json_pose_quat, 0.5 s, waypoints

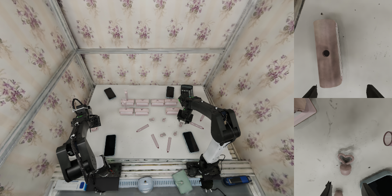R 303 -227 63, -1 0 -100, -46 -89 0, 40. L 280 418 95, 42 14 -90, 30 -96 -1, 65. Camera -133 56 875, 63 -2 -77, -2 -100 1
{"right": {"position": [0.303, -0.227, 0.063], "rotation": [0.001, 0.971, -0.239, -0.003], "gripper": 0.040}, "left": {"position": [0.280, 0.418, 0.095], "rotation": [0.039, -0.963, -0.144, -0.225], "gripper": 0.065}}

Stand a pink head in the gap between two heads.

{"right": {"position": [0.302, -0.227, 0.063], "rotation": [0.001, 0.972, -0.236, -0.003]}, "left": {"position": [0.289, 0.440, 0.091], "rotation": [0.051, -0.949, -0.185, -0.251]}}
